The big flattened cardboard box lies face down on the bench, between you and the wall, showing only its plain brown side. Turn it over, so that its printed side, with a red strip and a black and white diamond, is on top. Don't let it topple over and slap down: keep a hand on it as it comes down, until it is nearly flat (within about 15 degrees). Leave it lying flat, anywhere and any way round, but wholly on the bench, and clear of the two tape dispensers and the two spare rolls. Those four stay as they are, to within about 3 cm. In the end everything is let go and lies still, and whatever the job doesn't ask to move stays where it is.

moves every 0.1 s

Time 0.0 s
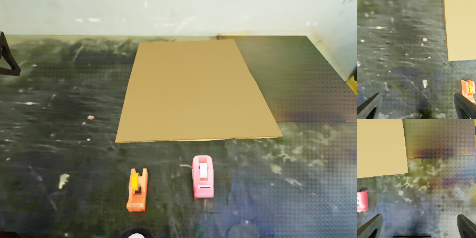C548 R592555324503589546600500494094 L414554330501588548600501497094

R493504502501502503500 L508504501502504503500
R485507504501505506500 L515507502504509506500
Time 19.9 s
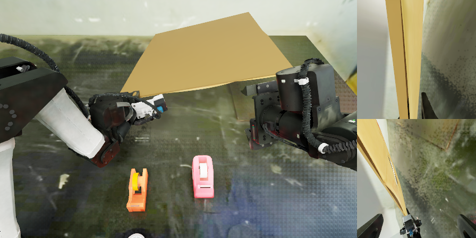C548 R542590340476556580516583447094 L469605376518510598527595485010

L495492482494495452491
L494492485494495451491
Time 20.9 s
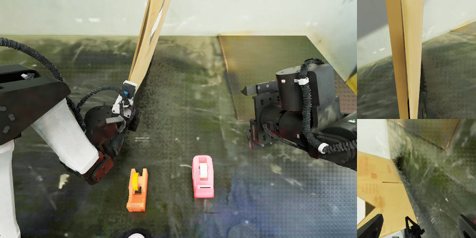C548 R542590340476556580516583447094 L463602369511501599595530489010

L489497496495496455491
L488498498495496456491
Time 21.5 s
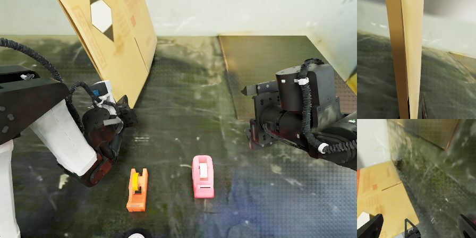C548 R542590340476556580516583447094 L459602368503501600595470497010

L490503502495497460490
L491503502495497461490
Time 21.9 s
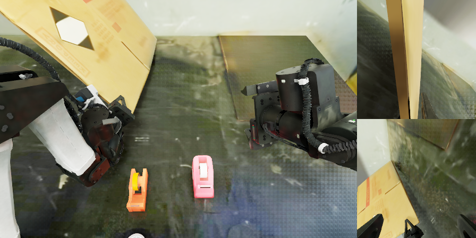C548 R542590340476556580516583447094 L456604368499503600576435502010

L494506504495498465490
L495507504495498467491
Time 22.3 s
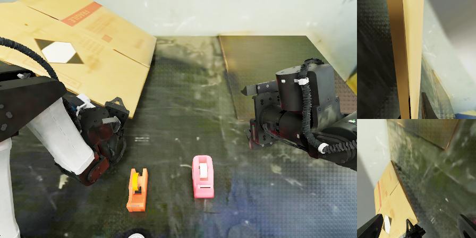C548 R542590340476556580516583447094 L454606369497506600548412507010

L499512506496498473491
L500513507496498475491
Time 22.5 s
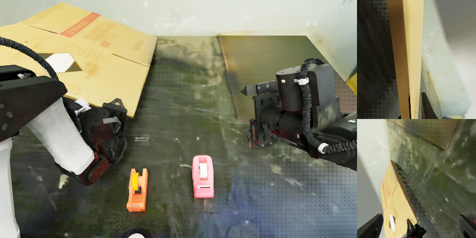C548 R542590340476556580516583447094 L453607369497508600533406508010

L500514508497498477491
L501515509497499479491
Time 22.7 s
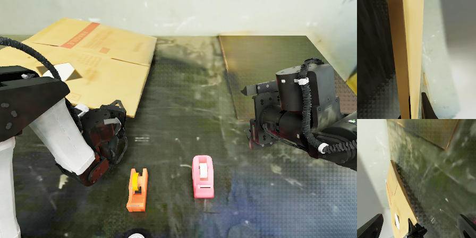C548 R542590340476556580516583447094 L453609369496509600519402509010

L501515509497499481491
L501512508497499486491
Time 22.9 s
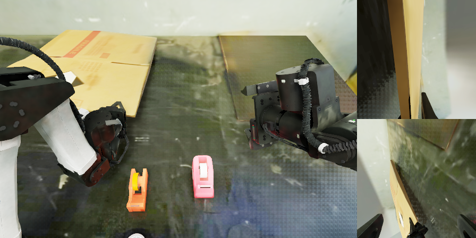C548 R542590340476556580516583447094 L453611369496510599507401510010

L501511508497500490491
L501508508498500496491
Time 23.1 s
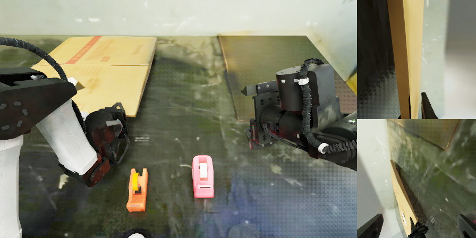C548 R542590340476556580516583447094 L453612369496510599501401510010

L501506507
L501505507
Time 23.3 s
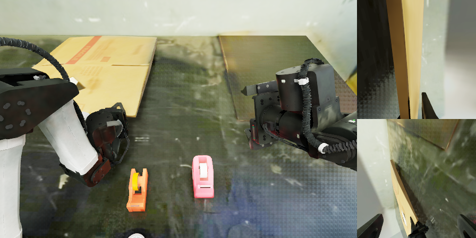C548 R542590340476556580516583447094 L454612370496510599501401510011

L500504506
L501504506
L501504506
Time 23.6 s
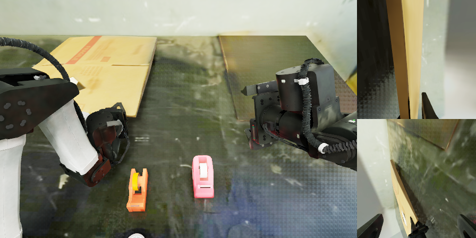C548 R542590340476556580516583447094 L454612370496510599501401510011

L500504506
L500504504
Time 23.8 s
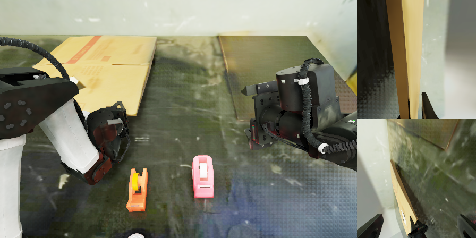C548 R542590340476556580516583447094 L454612371496510599501401510011

L500504502
L501505500
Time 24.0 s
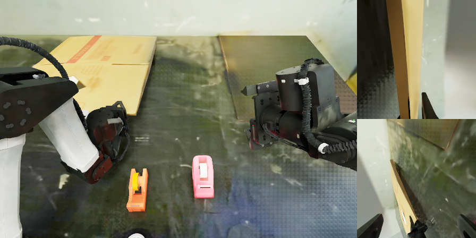C548 R542590340476556580516583447094 L453612371496510599501401510011

L501504500
L501505499
L501505499
L501504499
L501504499
L500504499
L501504499
L500504499
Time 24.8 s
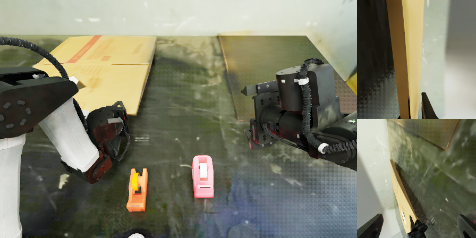C548 R542590340476556580516583447094 L454612371496510599501401510010

L500504500496502501515
L500505501494502501515
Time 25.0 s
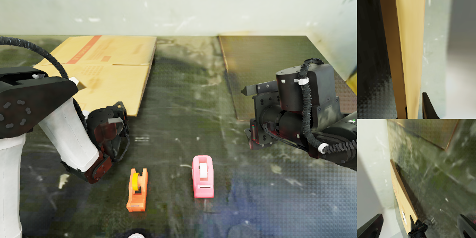C548 R542590340476556580516583447094 L454615371497514599502401514018

L500505502490503501530
L499494504491503500518
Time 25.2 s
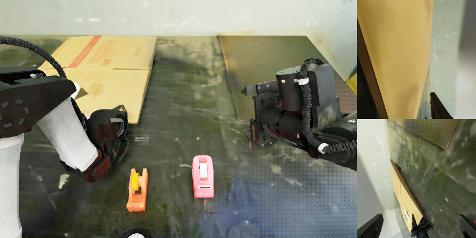C548 R542590340476556580516583447094 L454620370500524597505403524037

L500486506491503500521
L501483508490503501512
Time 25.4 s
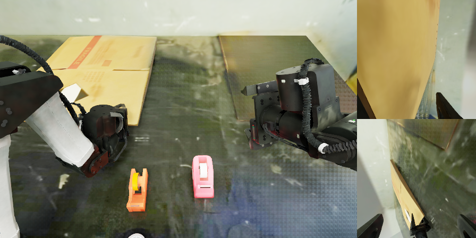C548 R542590340476556580516583447094 L455620371503531595506405531050

L502487506488504504515
L501492503486504506509
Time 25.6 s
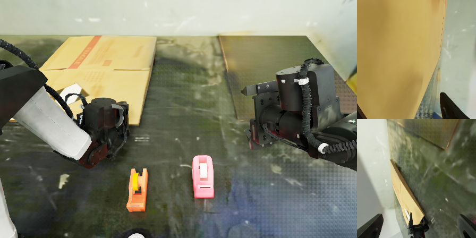C548 R542590340476556580516583447094 L456620371506539592508408539060

L502494495487506509508
L504498488487508511500
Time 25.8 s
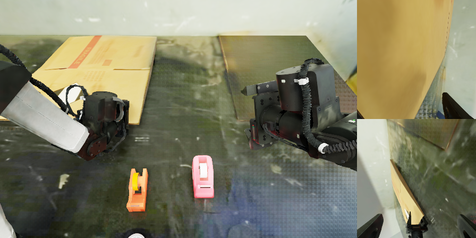C548 R542590340476556580516583447094 L456620371507546589511411545064

L504498479490509512500
L504499474492510513500
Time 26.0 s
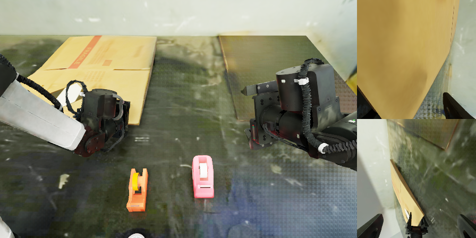C548 R542590340476556580516583447094 L457620369510551585516415549065

L502498470495510513500
L502497466497510512500
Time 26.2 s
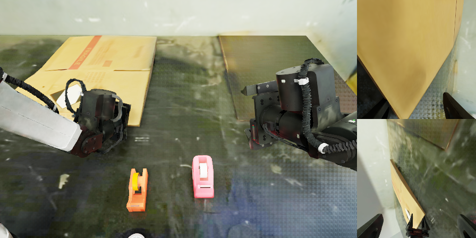C548 R542590340476556580516583447094 L458620365512555583522417551065

L497482463498510512500
L492466463499510512500
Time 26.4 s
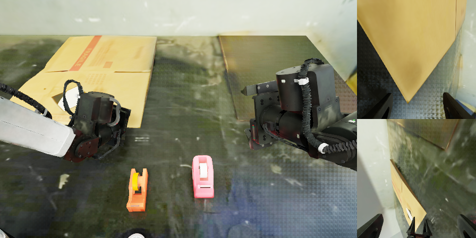C548 R542590340476556580516583447094 L458618359515557581528419552065

L486448469501510512500
L482443473502510512500
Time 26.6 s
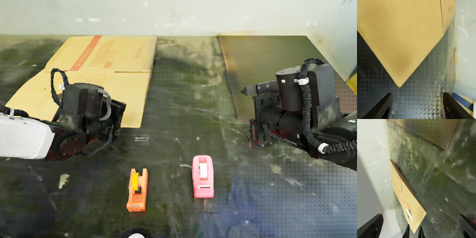C548 R542590340476556580516583447094 L458607355519555582532418547065

L481456478499509513500
L481464485498508513500
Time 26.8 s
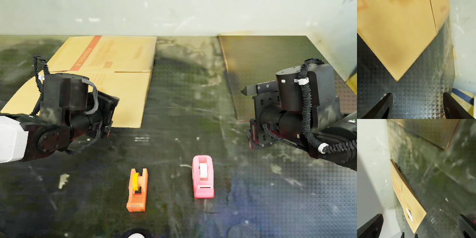C548 R542590340476556580516583447094 L455599352520555581537419546065

L487478492499506511500
L492489494500504509500
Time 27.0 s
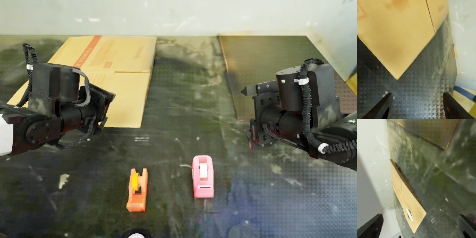C548 R542590340476556580516583447094 L453597351520557579541421546065

L495496496501502507500
L495494499502500505500
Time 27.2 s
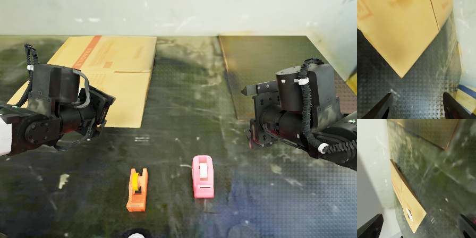C548 R542590340476556580516583447094 L453598350520560577544424547065

L495490502504500504500
L495488503505499504500
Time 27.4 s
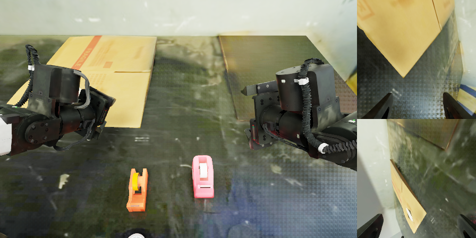C548 R542590340476556580516583447094 L453598350520560577545424547065

L496488504505499503500
L497489504505499502500
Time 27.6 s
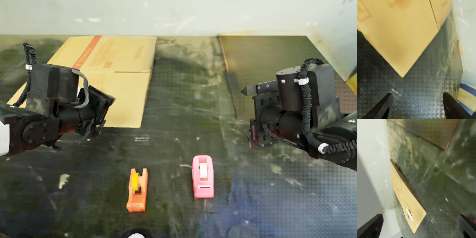C548 R542590340476556580516583447094 L453597350521559578546424546065

L497492504503498501500
L497494503503498501500
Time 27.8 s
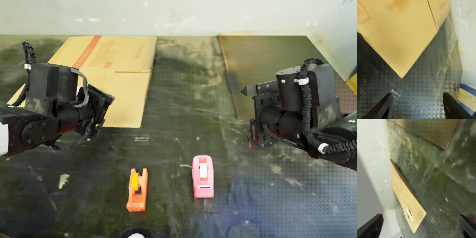C548 R542590340476556580516583447094 L453596350520559578546424545065

L498495503
L499497502
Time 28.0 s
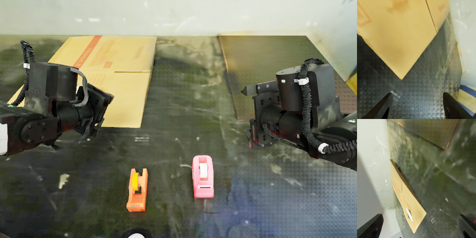C548 R542590340476556580516583447094 L452596350519558579547424545065

L500498502
L501498502
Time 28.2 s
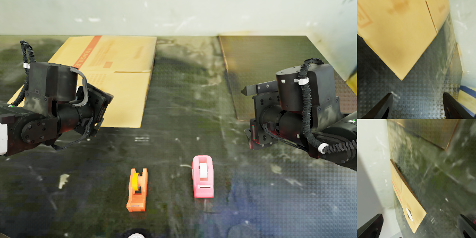C548 R542590340476556580516583447094 L452596350518558579547424545065

L502499501
L502499501
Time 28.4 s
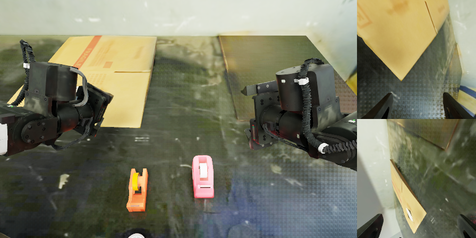C548 R542590340476556580516583447094 L452595350518558580546424545065

hold
hold
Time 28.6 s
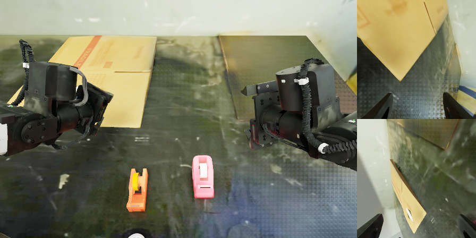C548 R542590340476556580516583447094 L452595351518557580546423544065

hold
hold
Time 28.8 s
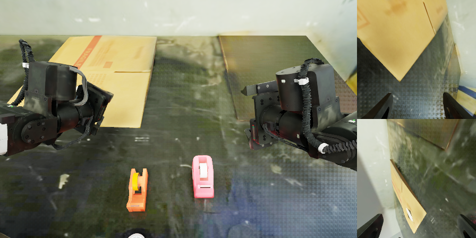C548 R542590340476556580516583447094 L452595351518557580546423544065

L500502499
L500502499
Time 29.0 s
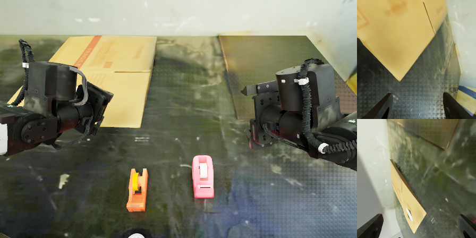C548 R542590340476556580516583447094 L452595351518557580546423544065

L500502499
L500502499
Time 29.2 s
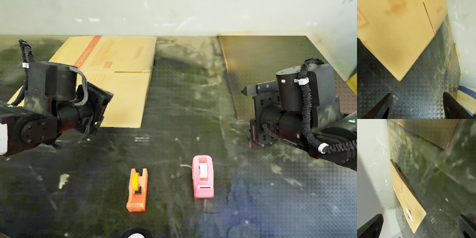C548 R542590340476556580516583447094 L452595351518557580546423544065

L500502499
L499502499
